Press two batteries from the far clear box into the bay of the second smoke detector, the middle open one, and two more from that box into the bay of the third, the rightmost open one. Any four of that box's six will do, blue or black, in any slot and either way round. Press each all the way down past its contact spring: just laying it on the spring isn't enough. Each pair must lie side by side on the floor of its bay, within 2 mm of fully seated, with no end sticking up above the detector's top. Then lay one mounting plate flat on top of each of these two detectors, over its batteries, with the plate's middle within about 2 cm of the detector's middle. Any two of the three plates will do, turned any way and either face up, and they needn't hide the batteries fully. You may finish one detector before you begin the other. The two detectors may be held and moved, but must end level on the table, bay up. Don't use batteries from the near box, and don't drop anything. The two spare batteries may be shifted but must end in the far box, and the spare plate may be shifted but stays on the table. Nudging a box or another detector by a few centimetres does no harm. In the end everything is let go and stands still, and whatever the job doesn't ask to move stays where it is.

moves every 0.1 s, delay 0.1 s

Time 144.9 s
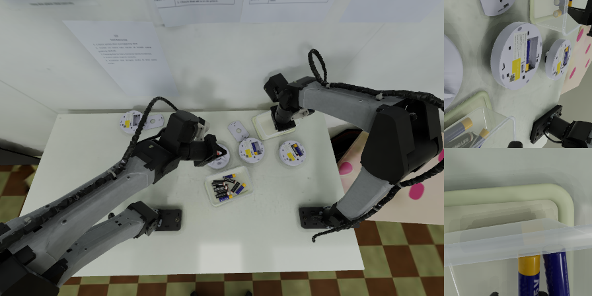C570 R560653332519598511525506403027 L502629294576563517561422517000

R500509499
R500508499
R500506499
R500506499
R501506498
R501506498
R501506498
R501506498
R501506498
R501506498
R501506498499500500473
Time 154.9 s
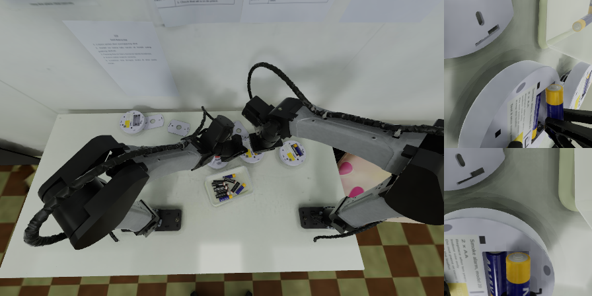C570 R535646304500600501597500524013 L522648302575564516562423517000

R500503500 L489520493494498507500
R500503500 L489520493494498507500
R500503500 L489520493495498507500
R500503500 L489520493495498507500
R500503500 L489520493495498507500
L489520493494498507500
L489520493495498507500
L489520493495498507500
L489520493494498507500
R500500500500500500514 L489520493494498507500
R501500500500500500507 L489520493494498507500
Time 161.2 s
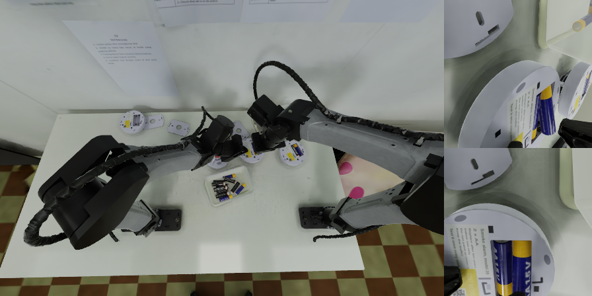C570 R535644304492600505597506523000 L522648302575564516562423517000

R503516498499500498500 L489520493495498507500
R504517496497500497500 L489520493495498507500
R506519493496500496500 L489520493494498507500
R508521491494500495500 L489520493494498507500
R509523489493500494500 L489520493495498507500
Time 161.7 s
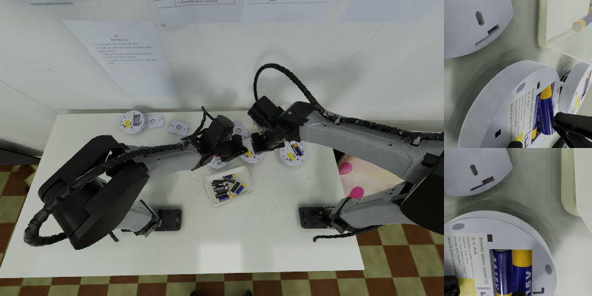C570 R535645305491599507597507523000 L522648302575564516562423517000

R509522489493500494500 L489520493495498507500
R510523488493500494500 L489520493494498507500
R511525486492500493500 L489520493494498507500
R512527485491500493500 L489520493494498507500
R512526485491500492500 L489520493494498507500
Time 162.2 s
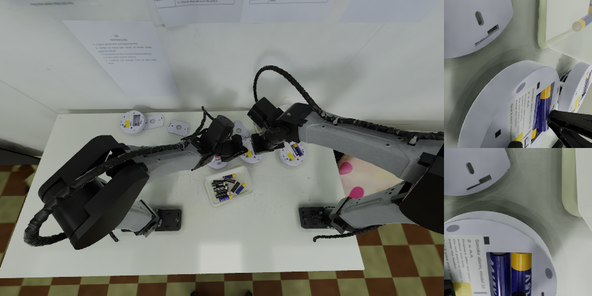C570 R535647304492600506597507523000 L523648302575564516561423517000

R510521487492500494500 L489520493494498507500
R510521487492500494500 L489520493494498507500
R510521487492499494500 L489520493494498507500
R510521487492499494500 L489520493494498507500
R510521487492500494500 L489520493494498507500
R510521487492500494500 L489520493494498507500
R510521487492500494500 L489520493494498507500
R510521487493500494500 L489520493494498507500
R507515491495500495500 L489520493494498507500
R504509495497500497500 L489520493494498507500
R502503498498500498500 L492512495496499505500
R499497502500500500500 L495505498498499503500
R499485502 L498498500499499501500
R499473502 L502492502501500499500
R498474502 L494482501
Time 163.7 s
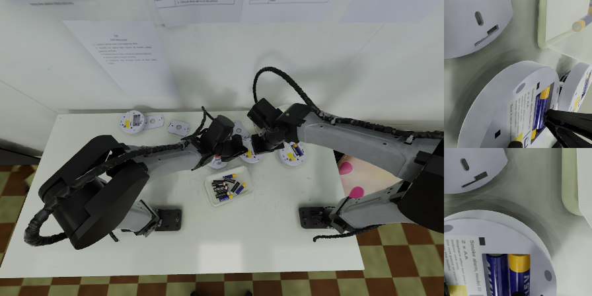C570 R535647304493600505597506523000 L523648302575564516562423517000

R499480501 L486473499
R501489499 L476462498502495502540
R502493499 L470454500503490504540
R500493500 L471459501503488505540
R499492502 L466470506501484509540
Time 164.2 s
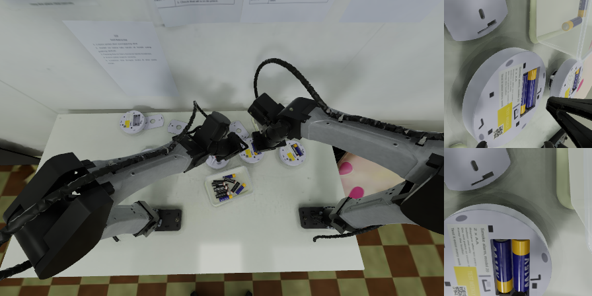C570 R535642304493600505597506523000 L517639301572566520564425519043

R498491502 L461477511499481512533
R497490503501499501500 L458481518499478514514
R497489504 L457481521500476514500
R496488505 L458486523500476514500
R496487505501499500500 L459490522500476514500
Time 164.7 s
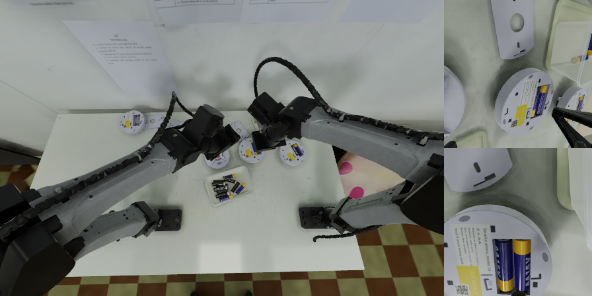C570 R535642305492600505597506523000 L505633304554578532569437535079

R496487505501498500500 L459491523500475514500
R497487504 L461491523499475514500
R497488503 L461492523498475515500
R497488504500498499500 L460496523497475516500
R497487505500497499500 L458497521496476516500
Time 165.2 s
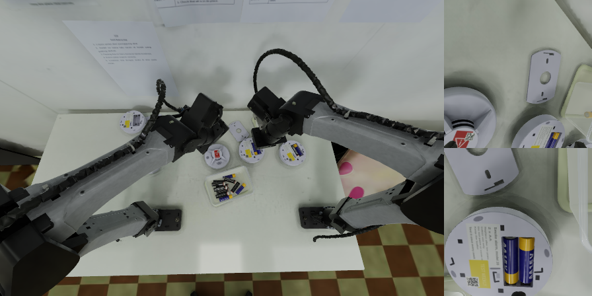C570 R534638306492599506597507524000 L492631312528587542568451555079

R497488505500497498500 L458497519495476516500
R496489505500496498540 L457496519494476516500
R495492506499496497540 L457496518494476516500
R493498509499494496540 L455496517493476516500
R491502512499493496540 L454497516492476516500
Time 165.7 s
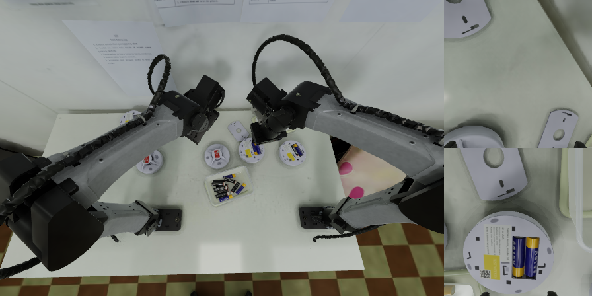C570 R532632308490599507596507528042 L480631320499592538558469576079

R489505515499492496533 L452497516491477516500
R487505516500491496514 L451497515490477516500
R487505518500490496500 L451505513489478515500
R487506518501490496500 L452513511488479515500
R492505513500492496500 L462513504490484512500
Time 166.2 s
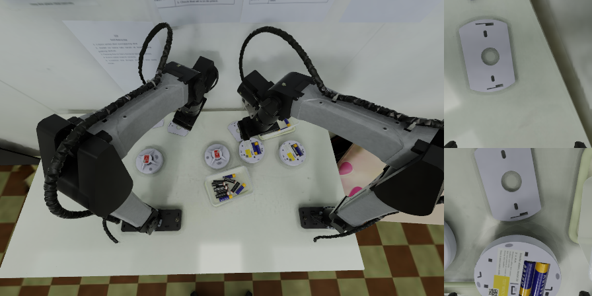C570 R526633314491599507593506537079 L467633330475594525539486591079

R492507513500492496500 L472519499491487510500
R490508514500492496500 L481521497493489509500
R492508512501493496500 L486515498496491506500
R491511513501493496500 L488514499497493505500
R491512514501492496500 L489510499499495503500
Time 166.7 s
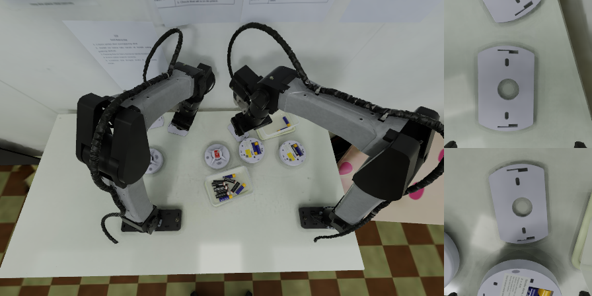C570 R522635319493599507589504545079 L460643331463592510527500596079

R491509513501493497500 L490506499500496503500
R492513511500494497500 L490504499500497503500
R494514508500494497500 L490503497499497503500
R495513508500495497500 L490502497499497503500
R496514507500496498500 L490502496499497503500
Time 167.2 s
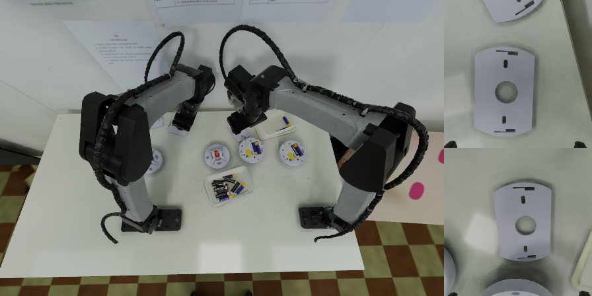C570 R519638323494600507586502552079 L460644332462592510525499597079

R495512507501497498500 L490502496499498502500
R494512508501497499500 L490502496499498502500
R495511507 L490501496498498502500
R496512506 L491499497499498502500
R496512505 L491499497499498502500
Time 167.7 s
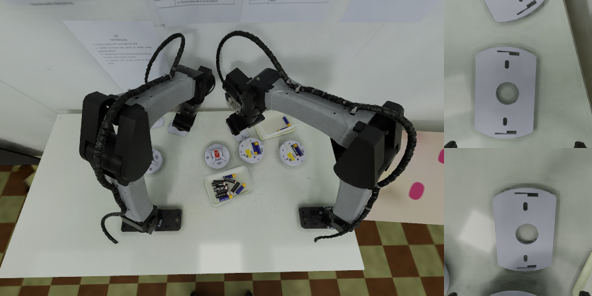C570 R518641324494600506584501554079 L460645332462592510525499597079

R497513505 L491499497499498502500
R499513503 L491499497499498502500
R500514501 L491499497499498502500
R501513500499500497500 L492499497499498502500
R502513500499500497500 L494500497
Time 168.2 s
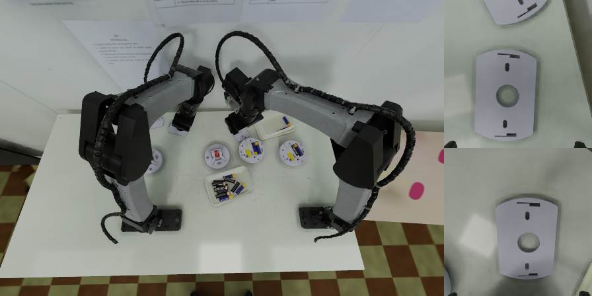C570 R517641325493599508584502555079 L459645332462592510524499597079

R502513500499500497500 L496499497
R502513500499500497500 L497500496
R501512500499500497500 L497500496
R501512500499500497500 L497500496
R501512499499500497500 L498499497
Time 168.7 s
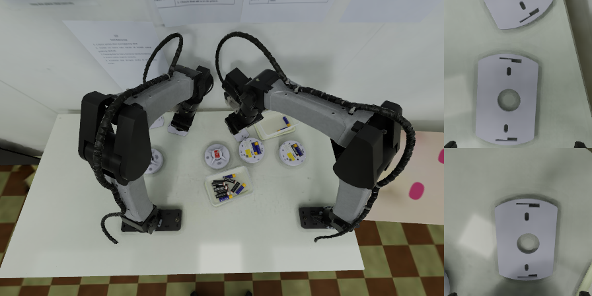C570 R517641325493599509584501555079 L458645332461592510523500597079

R501511499499500497500 L498499497
R501512499499500497500 L498499497
R501512499498500497500 L498499497
R501512499498500497500 L498499497
R501512499498500497500 L498499497
R501511499499500497500 L498499498
R501510499 L498498498
R501508499 L499498499
R501507499
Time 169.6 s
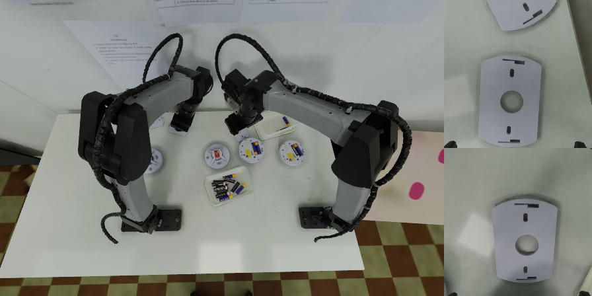C570 R517643325494599508584501555079 L458645331461591509523501597079

R500507499
R501506499
R500506499
R500505499
R500505499
R501505499
R501505500
R501514503 L494506499500502500500
R500522507 L487513498
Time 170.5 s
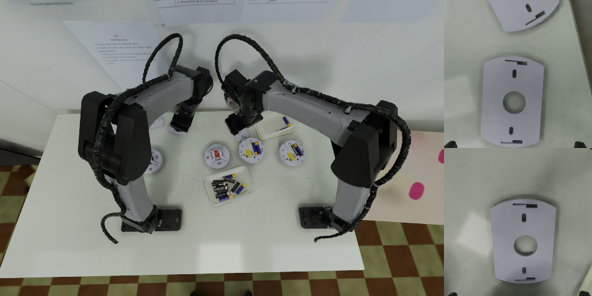C570 R517643325494599508584500555079 L457645331460591508523501597079

R500528507 L484520498501504500500
R501529507 L487518502503505499500
R502523506 L494510508505506498500
R500518506 L500506512506505497500
R500515505 L502504512506504497500
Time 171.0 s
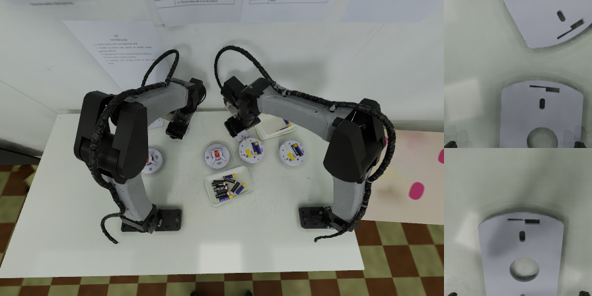C570 R517651327496600507584500555079 L451654327459591504524507597079

R500512503 L502503510506503498500
R501513502 L502504507505503498500
R502513501 L503504507504503499500
R502513501 L503504506503502498500
R502514501 L503507505502502498500
